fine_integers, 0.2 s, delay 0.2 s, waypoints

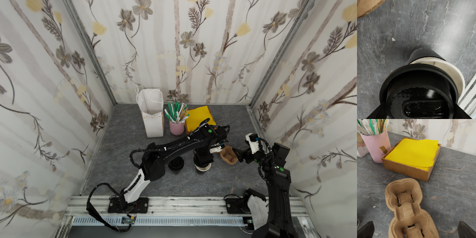R 253 -285 191, 78 45 -43, 50 -87 -1, 93. L 203 -78 141, -1 -4 -100, -94 -34 2, 71. Camera -128 56 883, 63 -1 -78, 0 -100 1
25315,-28497,19063,-23583,-6205,-14895,9304,20349,-7801,14070,25415,-17883,259,7139

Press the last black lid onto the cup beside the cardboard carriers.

25321,-28503,18977,-23595,-6297,-14840,9340,19950,-7802,15906,25323,-17738,990,6872
